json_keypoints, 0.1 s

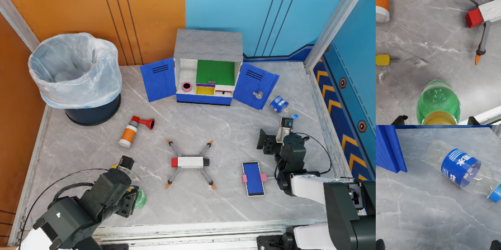R 375 -322 63, 89 -12 -45, -12 -99 2, 93. L 169 183 157, 46 -20 -86, -39 -92 0, 56. Camera 2 18 860, 47 -3 -88, -5 -100 0
{"right": {"points": [268.2, -308.5, 117.2, 381.5, -266.3, 62.6, 367.8, -378.5, 64.4]}, "left": {"points": [113.6, 206.6, 261.1, 154.5, 147.9, 157.5, 183.8, 217.9, 157.3]}}

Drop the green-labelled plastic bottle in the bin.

{"right": {"points": [268.2, -308.5, 117.2, 381.5, -266.3, 62.6, 367.8, -378.5, 64.5]}, "left": {"points": [112.3, 206.5, 260.9, 153.6, 147.2, 158.1, 182.8, 216.1, 157.3]}}
